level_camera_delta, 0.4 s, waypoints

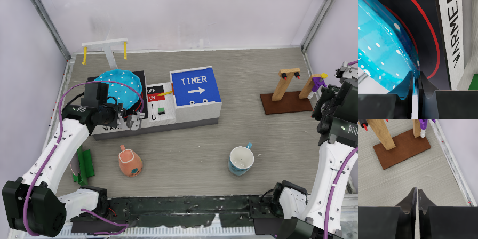R 417 675 441, 32 52 79, 93 -1 -37, 0. L -277 770 493, 12 83 55, -17 56 -81, 5. Camera 938, -3 86 51, 100 3 0

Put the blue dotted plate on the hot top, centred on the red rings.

R499502502499499500500 L501517499499501500495
